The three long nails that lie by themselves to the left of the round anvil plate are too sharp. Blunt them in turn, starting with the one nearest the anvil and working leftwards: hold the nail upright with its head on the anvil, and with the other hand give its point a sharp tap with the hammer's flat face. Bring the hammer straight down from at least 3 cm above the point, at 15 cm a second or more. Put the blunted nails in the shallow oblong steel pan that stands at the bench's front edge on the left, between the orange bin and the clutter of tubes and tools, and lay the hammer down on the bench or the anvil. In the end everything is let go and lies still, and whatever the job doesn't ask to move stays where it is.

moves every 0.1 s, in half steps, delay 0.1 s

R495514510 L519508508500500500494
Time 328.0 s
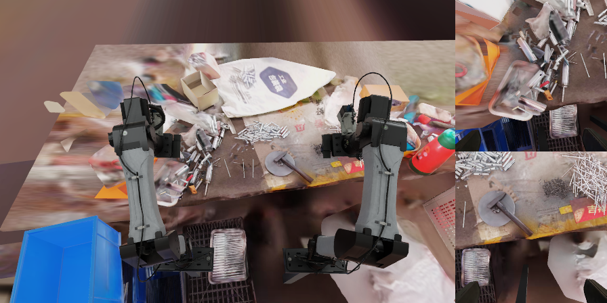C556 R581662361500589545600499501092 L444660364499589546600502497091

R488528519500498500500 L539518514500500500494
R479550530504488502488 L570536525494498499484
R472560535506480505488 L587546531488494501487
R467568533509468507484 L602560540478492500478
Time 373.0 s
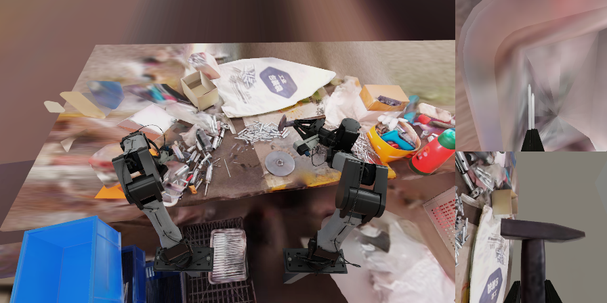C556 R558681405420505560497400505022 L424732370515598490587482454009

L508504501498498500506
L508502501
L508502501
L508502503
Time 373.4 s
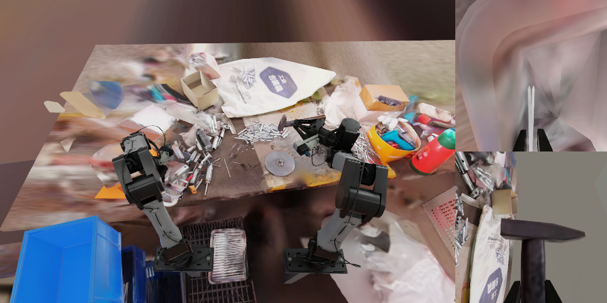C556 R558681405420505560497400505022 L425733370515598490587482454012

L508502503
L506502503
L504478504
L499456506
L490410515
L481376526508498505500
L499350534512498505500
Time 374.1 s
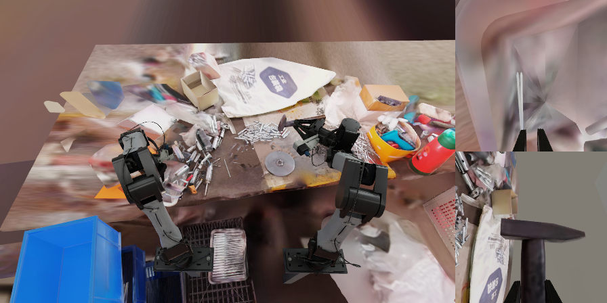C556 R558681405420505560497400505022 L425723369518597484586477455012

L518338536513498507500
L568380539515482512500
L616424544517468516500
L643460536511448515506
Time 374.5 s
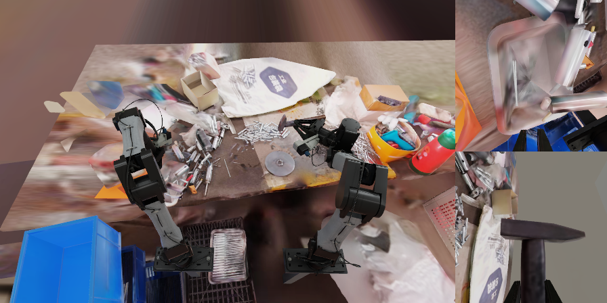C556 R558681405420505560497400505022 L437704375513598488589483457013

L644478529507432515506
L636486526503420514507
L632486525503416514500
L630488531504414517506
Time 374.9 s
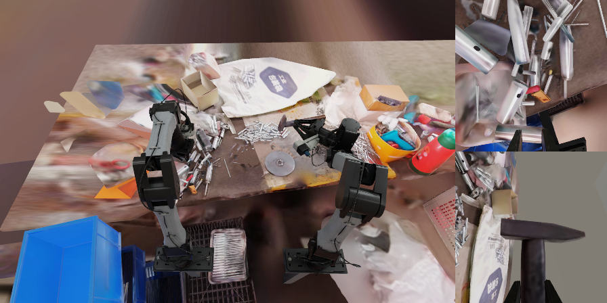C556 R558681405420505560497400505022 L459704379509599491597489480021

L627488541506414517500
L630504549508420517506
L632518547506424517500
L607556539505444513500
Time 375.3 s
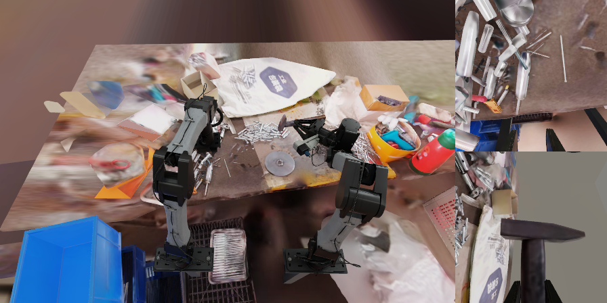C556 R558681405420505560497400505022 L482705384503600494599498511029

L577586530505460507500
L538598518504474504500
L512600499497480506500
L501582494495488508500
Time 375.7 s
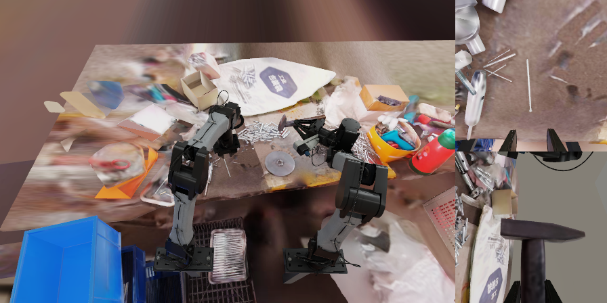C556 R558681405420505560497400505022 L493720389502600498597498525029

L501566492497492506500
L503544494500494504500
L503532494500496504500
L502518496
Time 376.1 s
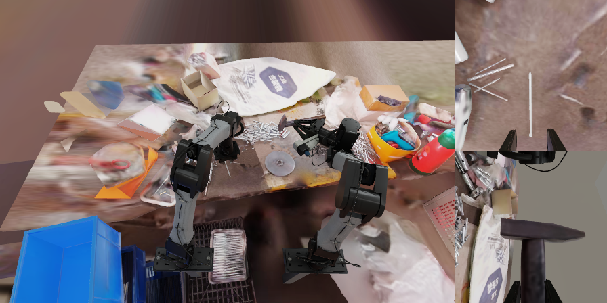C556 R558681405420505560497400505022 L493729389502600497596499527029

L502512496
L502508496
L502508496
L502508496
L502508496
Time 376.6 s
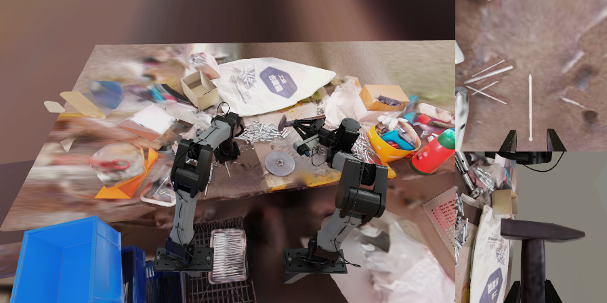C556 R558681405420505560497400505022 L493730389501600497596499527029

L500506496
L498504498
hold
hold
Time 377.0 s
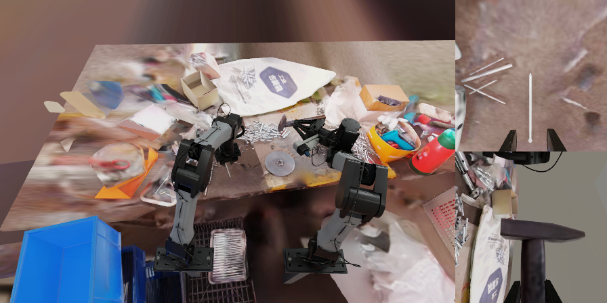C556 R558681405420505560497400505022 L493730388500600497596501528029

hold
L498506502
L496512502
L496512500
L494514499
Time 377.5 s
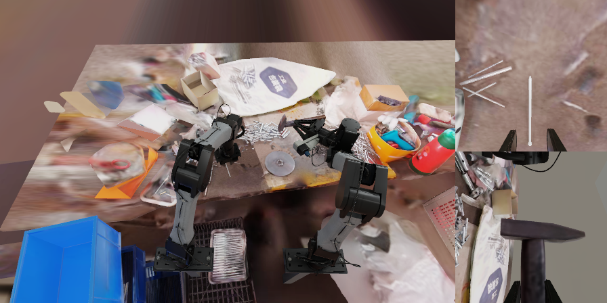C556 R558681405420505560497400505022 L493732388500600497596501528029

L494516501500502500500
L492514501
L492516499
L494516499
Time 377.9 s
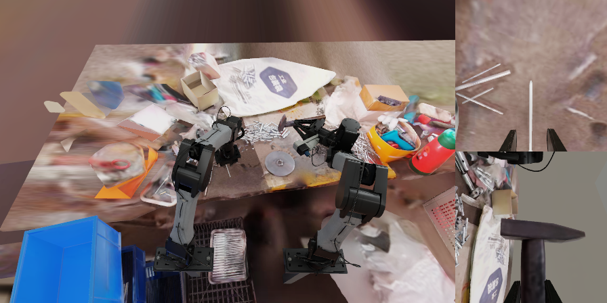C556 R558681405420505560497400505022 L493735388500600498596500528029

L494514501
L494514499
L496516502
L496514502
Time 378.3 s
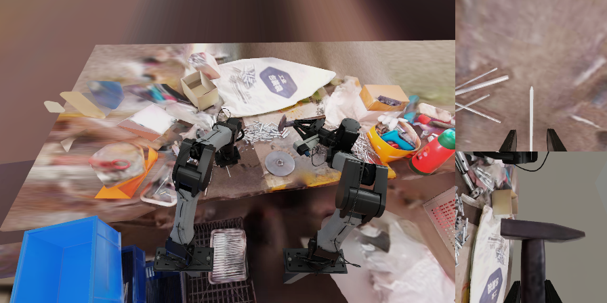C556 R558681405420505560497400505022 L493737388500600498596500528029

L494516499
L500500500500500500500
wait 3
L496504500500500500487
L496506500500500500487
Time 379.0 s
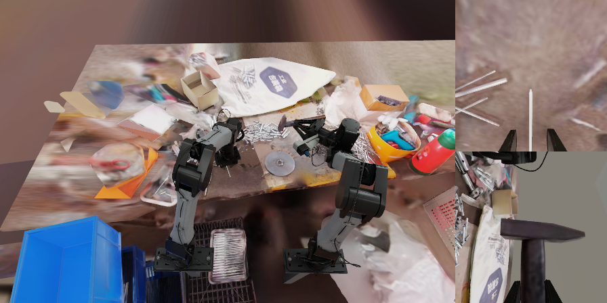C556 R558681405420505560497400505022 L493737388500600498596500528019

L496506498500500500478
L496506496498500500484
L497506494
L499506494
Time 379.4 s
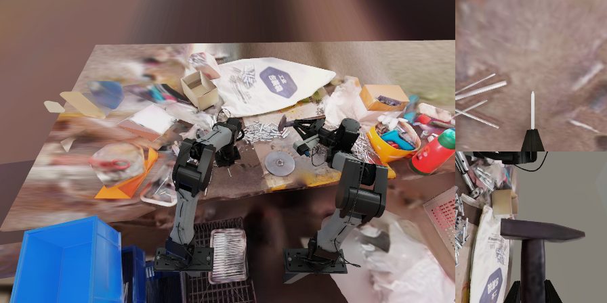C556 R558681405420505560497400505022 L493737389500600499596500528001

L499506494
L499506494
R500508500 L498484496
R500516500 L498460496
R500528502502498500490 L502430500509508495500
R502538504 L508404517527514487500
R501554506 L512390523546526479500
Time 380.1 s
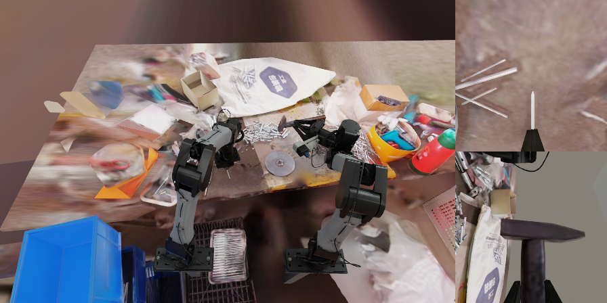C556 R558681404420503560495400499022 L492734386499600497596501527001

R501566506489500505490 L510388519557536476500
R501560506489500505490 L511406507557542476500
R503552506489500505490 L512422499553546477500
R503540508489500505490 L524436496553548477500
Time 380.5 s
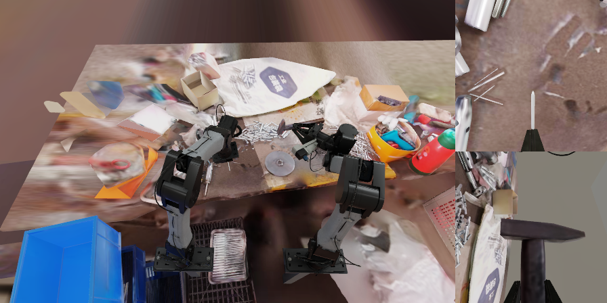C556 R558686404420503560495400499022 L494721390514595529598483508001

R501534506489500505490 L536440500553548477500
R501530506492500503490 L549450497553548477500
R502528504492500503490 L555458495552548479500
R501528506492500503490 L559466492552550479500
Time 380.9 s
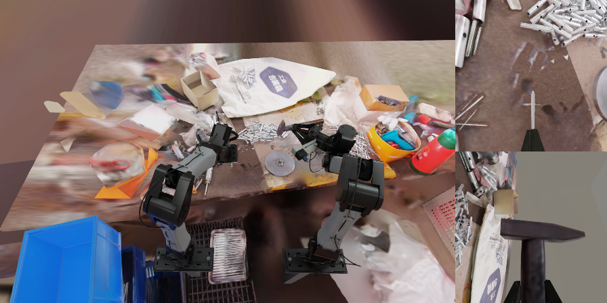C556 R558687404420503560496400499022 L500716394535576554594472478001

R501528506492500503490 L563470488554552479500
R501528506492500503490 L566472485554552479500
R501528506492500503490 L568474483554552481500
R501528506492500503490 L568480485552552481500
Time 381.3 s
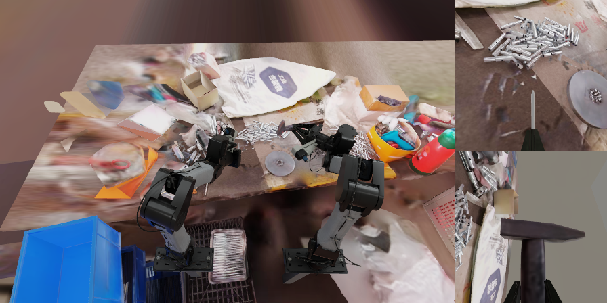C556 R558688405420504560496400501022 L509712396556549567582473450001

R502522504492500503490 L568498483550552485500
R502512502 L566510479548552487500
R502504502 L566508479550552487500
L568506481550552487500
